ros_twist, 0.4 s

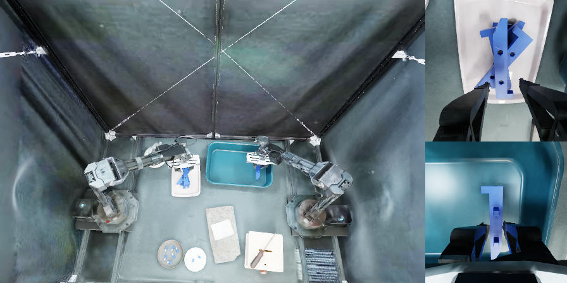R 240 -239 51, 0 0 -100, -7 -100 0, 19. L 194 141 99, -1 0 -100, 16 -99 0, 35. Camera -219 19 1258, 45 -1 -89, 2 -100 2

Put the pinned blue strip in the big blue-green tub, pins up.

right_twist: {linear: {x: 0.001, y: -0.001, z: -0.055}, angular: {x: 0.00, y: 0.00, z: 0.00}}
right_gripper: {position: 0.000}
left_twist: {linear: {x: 0.000, y: 0.000, z: 0.000}, angular: {x: 0.00, y: 0.00, z: 0.00}}
left_gripper: {position: 0.034}
